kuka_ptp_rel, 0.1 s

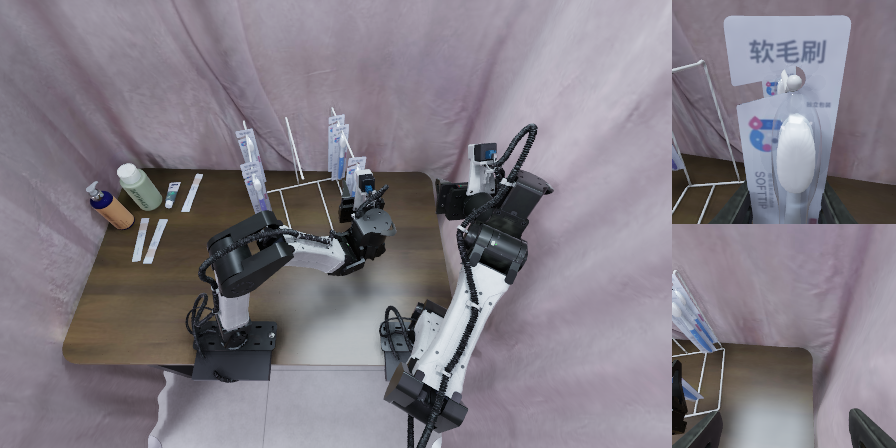R joints -30 44 61 -48 -32 -17, 244 -267 336, 90 9 -43, 10 -99 0, 79. L joints -64 105 52 50 -76 0, 322 -58 223, 98 20 -1, 20 -98 -6, 41. Camera -183 -11 907, 50 -1 -87, 0 -100 1

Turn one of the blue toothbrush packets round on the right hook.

R: GRIP(80.2)
L: PTP_REL {A1 0.01, A2 -0.08, A3 -0.11, A4 0.00, A5 0.03, A6 -0.05}
L: GRIP(37.0)
